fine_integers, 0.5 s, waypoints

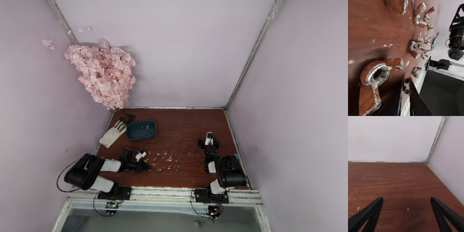R 363 -318 111, 97 -13 -22, -12 -99 7, 93. L 158 117 15, 1 -86 -51, 1 -51 86, 14. Camera -101 -86 930, 63 3 -77, 3 -100 -1
36271,-31802,11075,23587,-719,18679,9268,15754,11681,1545,21116,110,14,1406

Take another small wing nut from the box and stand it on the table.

36269,-31779,11078,23576,-716,18690,9262,16174,14693,4628,21504,202,209,1407
